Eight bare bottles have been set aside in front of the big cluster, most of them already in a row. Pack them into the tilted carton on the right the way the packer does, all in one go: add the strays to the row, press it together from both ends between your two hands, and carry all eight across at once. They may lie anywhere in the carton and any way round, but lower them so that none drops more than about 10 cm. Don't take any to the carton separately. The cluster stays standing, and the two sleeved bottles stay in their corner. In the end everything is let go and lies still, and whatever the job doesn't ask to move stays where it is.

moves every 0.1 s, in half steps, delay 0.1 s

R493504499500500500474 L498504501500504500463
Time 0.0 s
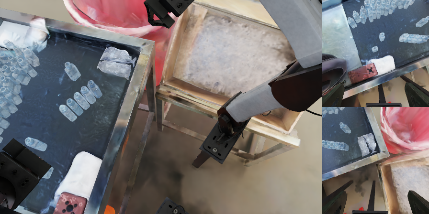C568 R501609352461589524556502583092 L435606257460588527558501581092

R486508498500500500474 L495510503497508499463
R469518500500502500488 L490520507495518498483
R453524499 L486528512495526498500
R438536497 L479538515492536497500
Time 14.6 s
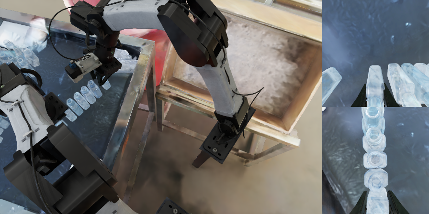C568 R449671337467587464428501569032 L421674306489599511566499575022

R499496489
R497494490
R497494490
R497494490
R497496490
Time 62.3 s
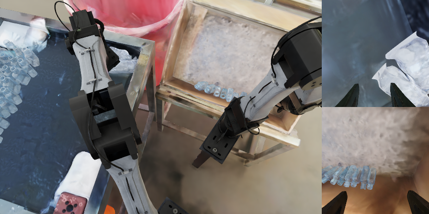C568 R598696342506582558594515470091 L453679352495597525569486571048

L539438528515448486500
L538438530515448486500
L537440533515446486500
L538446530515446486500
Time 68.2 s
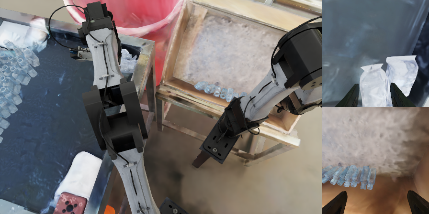C568 R598696342506582558594515470091 L458679358492597524502476597048

L506538490494500496500
L505538488494500496500
L505538488494500496500
L506532490494500496500
L504522494
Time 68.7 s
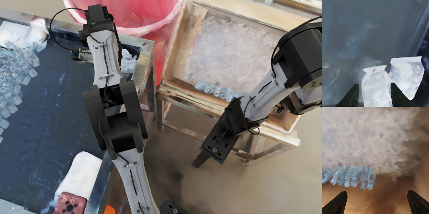C568 R598696342506582558594515470091 L458681357492597523502477597048

L503518496
L501518497
L501516497
L501514497
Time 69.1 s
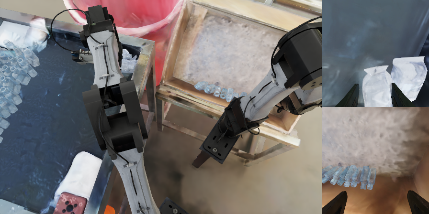C568 R598696342506582558594515470091 L459682357493597523502478597048

L501510497
L499504498
hold
hold
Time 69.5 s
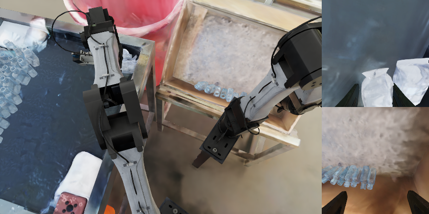C568 R598696342506582558594515470091 L459683357493597522502479598048

hold
hold
L500500500500500500481
L500500500500500500481
L500500500500500500488
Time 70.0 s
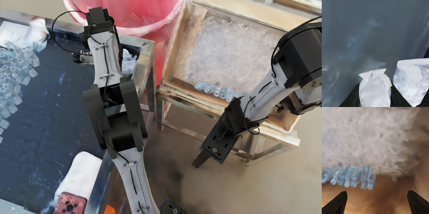C568 R598696342506582558594515470091 L459683357493597521502479598041

L500500500500500500490
L500500500500500500490
L500500500500500500490
L496498500500504500490
L490496503500510500490
L482494505500518500490
L474494506501524502490
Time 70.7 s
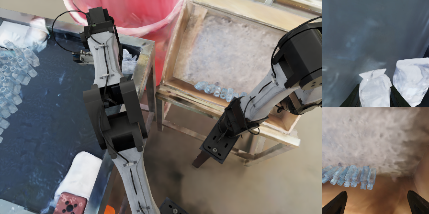C568 R598696342506582558594515470091 L459683357494597521504479598041

L474494506501520502490
L471494505501520502490
L470496504501518502490
L469496505501520502490
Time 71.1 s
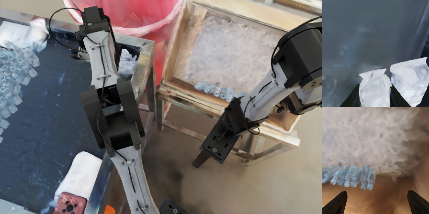C568 R598696342506582558594515470091 L457683358497598522514479597041

L471498501501516502490
L471498501502516504490
L470500502502516504490
L471500501502512504490
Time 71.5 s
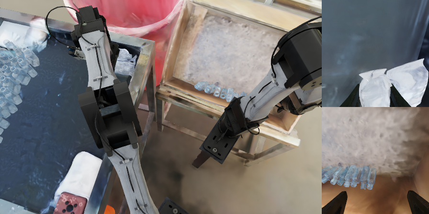C568 R598696342506582558594515470091 L455683358499597522521478595041

L475498499499508503490
L480500496
L481498498
L481500498
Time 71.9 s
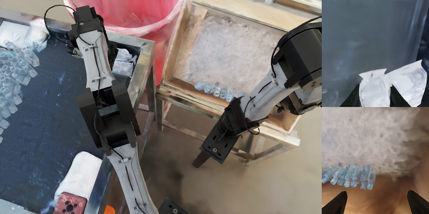C568 R598696342506582558594515470091 L454683359500597523526478594040

L481498498
L483498497
L487498497
L494500496
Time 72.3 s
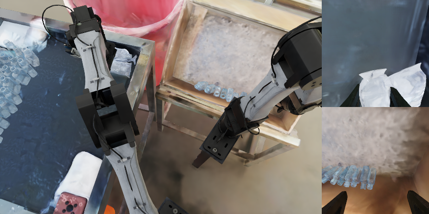C568 R598696342506582558594515470091 L453683359500597523526478594040

hold
hold
hold
L499500498501498502514
L499500498501500502507
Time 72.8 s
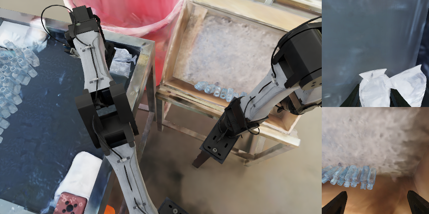C568 R598696342506582558594515470091 L452683359499597523526478594042

hold
L504500494
L503500496
L503500496
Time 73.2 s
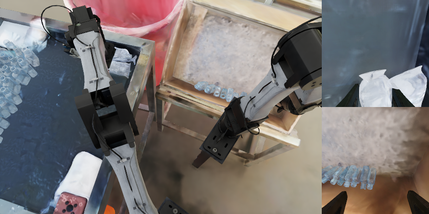C568 R598696342506582558594515470091 L452683359498597524526478594047

L503500496
L503492496
L503484496
L504470494
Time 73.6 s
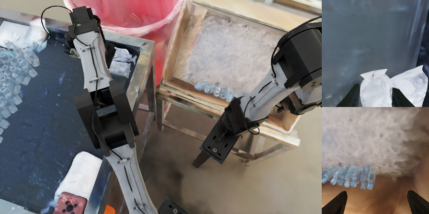C568 R598696342506582558594515470091 L452683358498597523526478594047

L503452492
L504434489
L501416493507500501500
L498392487513500503540
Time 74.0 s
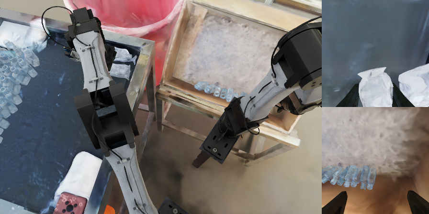C568 R598696342506582558594515470091 L453683355500598518526483595047

L498374483515500504540
L499364476515500504524
L502366472515500504507
L503388479515502504500
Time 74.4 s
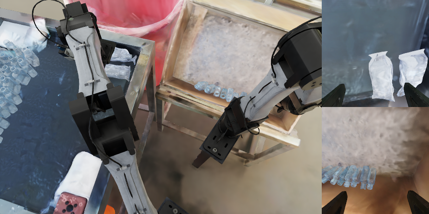C568 R598696342506582558594515470091 L453672349500598518525483595091

L504406485513502503500
L502432495513502503500
L502448504512502501500
L502454508512502501500
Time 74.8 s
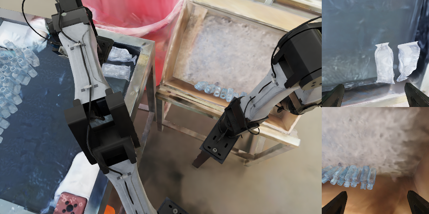C568 R598696342506582558594515470091 L453664345500598518525483595092

L501452511513502503500
L502452513513502503500
L501454511513500503500
L501456511513500503500
L501462511510500502500
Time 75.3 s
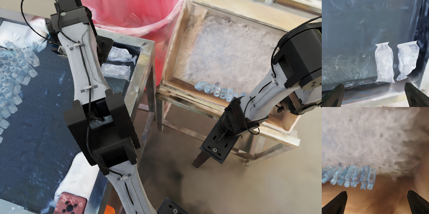C568 R598696342506582558594515470091 L453662345499598519525482595092

L503478510507500501500
L502492508
L503500505
L504500504
